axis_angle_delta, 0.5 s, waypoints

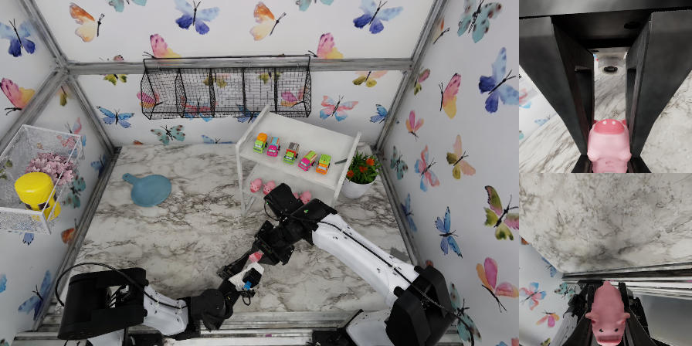R 186 -56 176, -5 57 -82, -54 -70 -46, 25. L 191 -44 153, 84 -54 -3, -49 -72 -49, 23. Camera -122 -61 893, 63 -1 -77, -1 -100 0

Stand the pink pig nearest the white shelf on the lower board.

right rotation: -0.19 -0.55 -0.82 0.2; gripper: 2.1
left position: 0.0 0.0 0.0; rotation: -0.13 0.02 -0.99 0.2; gripper: 4.2
